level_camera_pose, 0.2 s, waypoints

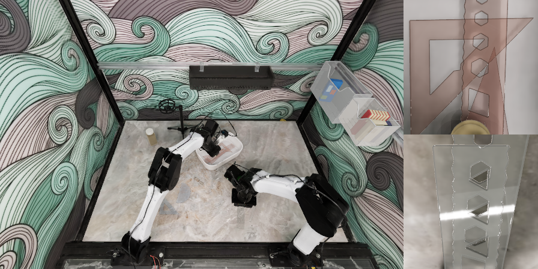R 177 869 321, 0 100 -1, 99 -1 -13, 30. L 71 848 602, 36 90 26, 60 -1 -80, 25. Camera 884, 0 76 65, 100 0 0
R544717330500600499599499487030 L518712400536590526560499420025

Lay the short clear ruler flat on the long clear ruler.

R545718330500600499599500487028 L520713402539588528559499419023
